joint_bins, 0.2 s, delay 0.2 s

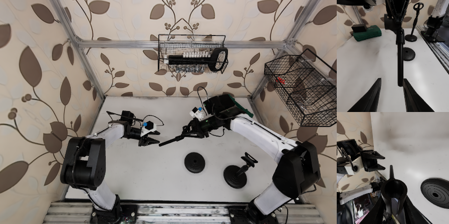R joints 27 100 81 -45 -42 34, 309 -21 190, -1 76 -65, 6 -65 -76, 33. L joints -5 100 60 -35 66 74, 320 125 131, 3 -91 -40, -100 -2 -3, 45. Camera -55 62 802, 63 1 -77, 1 -100 0

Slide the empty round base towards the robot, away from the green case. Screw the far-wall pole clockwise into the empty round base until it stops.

129 123 133 108 147 62 0 128 129 128 129 129 128 128
